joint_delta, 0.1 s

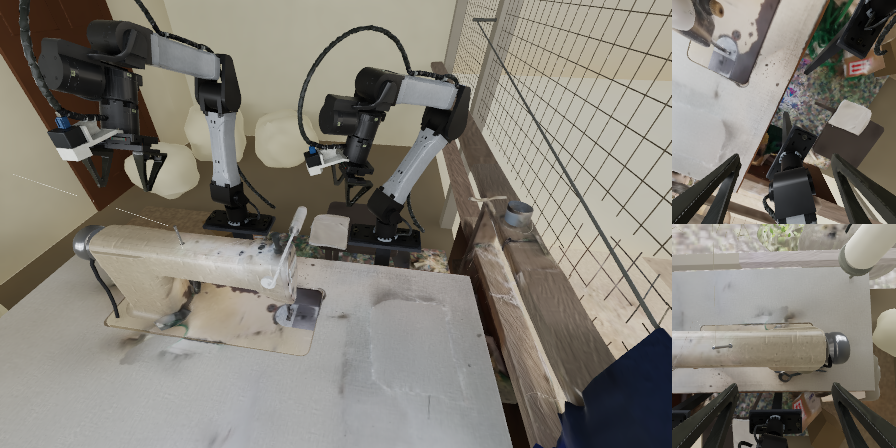R joints -13 78 99 -84 -6 -11, 277 -274 312, 46 0 -89, -1 -100 0, 93. L joints -50 51 64 -88 4 13, 82 114 210, 11 -25 -96, -90 -44 1, 93. Camera 693 194 603, -77 -12 -63, -16 99 0

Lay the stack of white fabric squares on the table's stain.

L358514462519515442500
